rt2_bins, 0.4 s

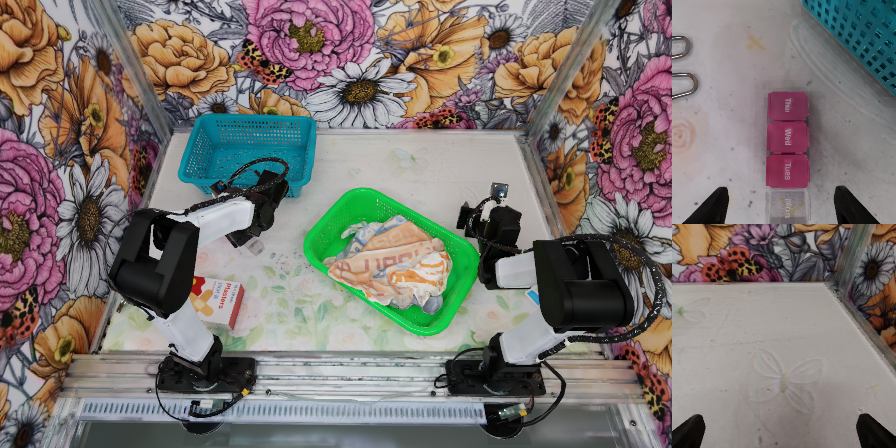R 384 -338 99, 92 -21 -33, -19 -98 7, 92. L 341 277 74, 40 46 -79, 74 -67 -2, 64. Camera -183 27 888, 55 1 -84, 1 -100 0

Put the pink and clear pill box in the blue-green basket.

0 128 128 128 128 128 128 0 141 129 113 125 120 126 79
